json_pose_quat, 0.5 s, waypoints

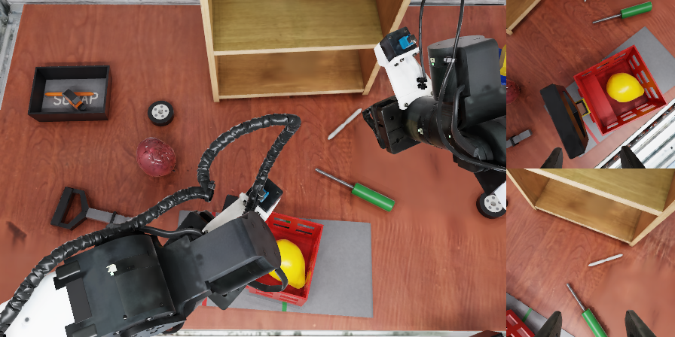R 360 -173 250, 58 27 -77, 42 -91 0, 50. L 162 48 253, 44 -26 -86, -66 -75 -11, 45. Camera 22 22 855, 37 0 -93, 0 -100 0
{"right": {"position": [0.360, -0.173, 0.250], "rotation": [0.073, -0.918, -0.203, -0.334], "gripper": 0.050}, "left": {"position": [0.162, 0.048, 0.253], "rotation": [0.042, 0.898, -0.353, 0.260], "gripper": 0.045}}

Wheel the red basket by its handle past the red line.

{"right": {"gripper": 0.051}, "left": {"position": [0.170, 0.064, 0.252], "rotation": [0.062, 0.916, -0.169, 0.359], "gripper": 0.044}}
